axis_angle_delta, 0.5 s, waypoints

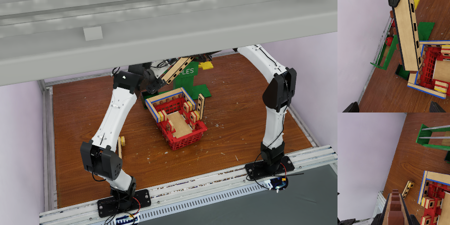R 376 -42 358, 24 85 -46, 28 -52 -81, 31. L 283 109 382, 70 -47 -54, -71 -42 -56, 70. Camera -598 311 1164, 65 -19 -74, -27 -96 1

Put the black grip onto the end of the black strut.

right position: 0.0 2.2 -0.4; rotation: 0.17 0.98 -0.14 29.4; gripper: 0.0
left position: 1.9 -1.5 -0.6; rotation: 0.62 -0.68 -0.38 7.2; gripper: 7.2
